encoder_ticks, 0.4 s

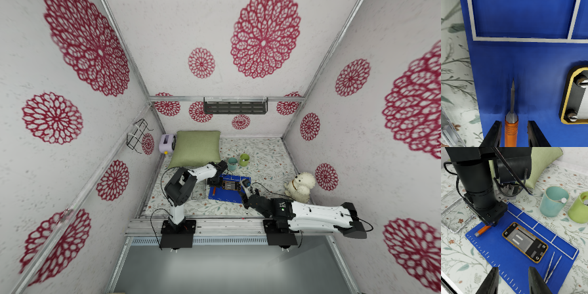R joints 78 51 37 -27 36 27, 148 -62 196, 71 48 -52, 57 -82 2, 30. L joints -40 109 69 -51 1 -32, 249 91 27, 0 -1 -100, -14 -99 1, 29. Camera -127 64 887, 66 -1 -75, -1 -100 1
2938,2630,2473,1745,2455,2353,30,1591,3283,2828,1471,2059,1683,29

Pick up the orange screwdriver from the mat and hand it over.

2938,2630,2473,1745,2455,2353,31,1591,3290,2828,1468,2058,1683,30
